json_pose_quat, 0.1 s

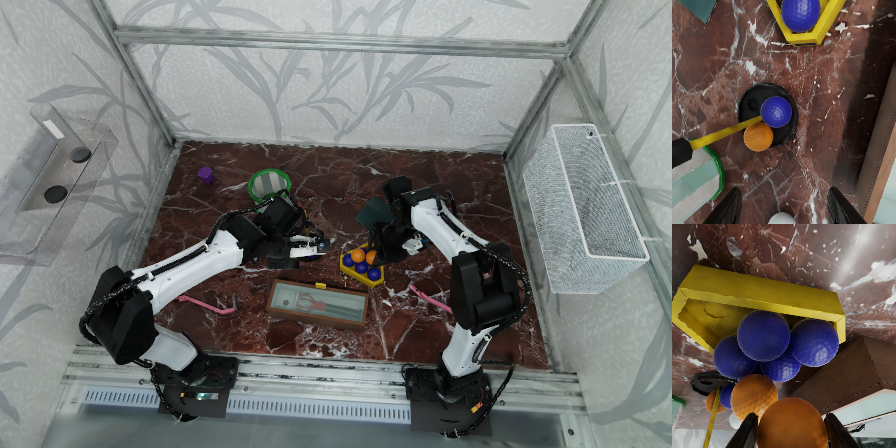R 289 -118 99, -13 41 -90, -96 -27 2, 38. L 280 83 131, 36 -25 -90, -93 -6 -35, 54. Camera -139 -43 972, 51 3 -86, 6 -100 0
{"right": {"position": [0.289, -0.118, 0.099], "rotation": [0.127, -0.774, 0.592, 0.183], "gripper": 0.038}, "left": {"position": [0.280, 0.083, 0.131], "rotation": [0.036, -0.693, 0.685, -0.222], "gripper": 0.054}}

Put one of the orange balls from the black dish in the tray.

{"right": {"position": [0.290, -0.118, 0.098], "rotation": [0.132, -0.775, 0.594, 0.170], "gripper": 0.033}, "left": {"position": [0.278, 0.082, 0.124], "rotation": [0.087, -0.631, 0.757, -0.149]}}
